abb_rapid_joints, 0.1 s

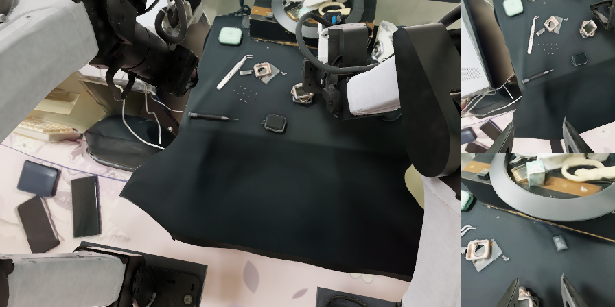R joints 16 133 64 25 -2 4, 499 -47 64, 69 24 -69, 26 -96 -8, 41. L joints 1 87 63 -46 8 20, 337 185 234, 34 -13 -93, -34 -94 1, 49. Camera 60 6 681, 32 15 -94, 18 -98 -9
T_ROB_R: MoveAbsJ [16.3,133.0,64.2,24.9,-1.9,4.1], vmax, fine, tool0;
T_ROB_R: g_MoveTo 41.5;
T_ROB_L: MoveAbsJ [1.0,86.8,62.6,-46.0,8.4,19.8], vmax, fine, tool0;
T_ROB_L: g_MoveTo 48.6;

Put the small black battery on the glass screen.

T_ROB_R: MoveAbsJ [12.2,137.3,66.5,29.0,-12.1,-6.8], vmax, fine, tool0;
T_ROB_R: g_MoveTo 36.4;
T_ROB_L: MoveAbsJ [1.1,87.2,62.7,-46.0,8.6,19.9], vmax, fine, tool0;
T_ROB_L: g_MoveTo 49.3;
